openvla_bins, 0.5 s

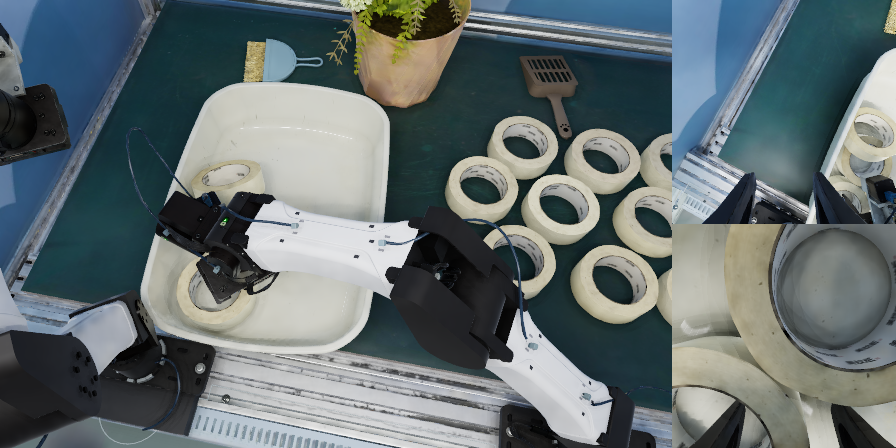R -144 75 779, -14 24 96, 86 -45 24, 61. L -355 -104 607, -14 0 99, 95 -28 14, 42. Camera 746, 0 -47 -88

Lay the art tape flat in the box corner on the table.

128 130 131 128 128 128 167 128 128 128 128 128 128 114
